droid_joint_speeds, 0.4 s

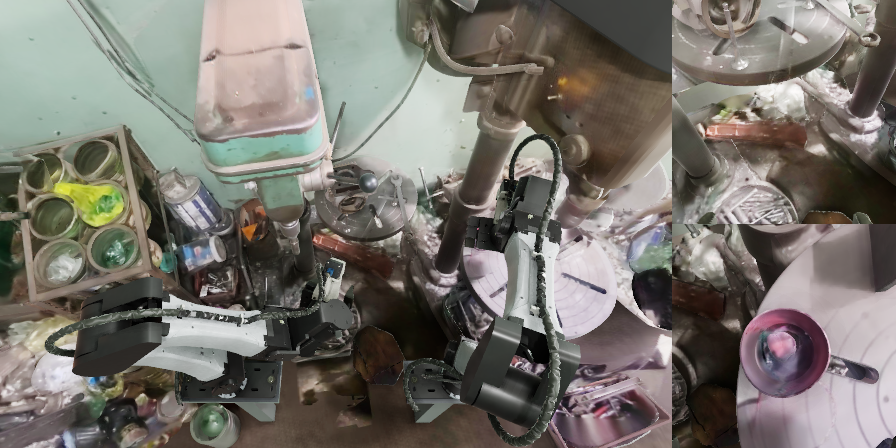R joints -22 64 50 -44 -5 -10, 268 -331 98, 51 -11 -85, -19 -98 1, 93. L joints -76 68 18 9 -46 -31, 182 10 38, 82 -33 -46, -38 -93 -2, 59. Camera -184 -11 817, 56 3 -83, 1 -100 -3

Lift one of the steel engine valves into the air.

[-0.01, -0.01, -0.01, 0.00, -0.02, 0.01, 0.00, -0.03, 0.36, 0.09, 0.53, -0.19, 0.21, 0.46]
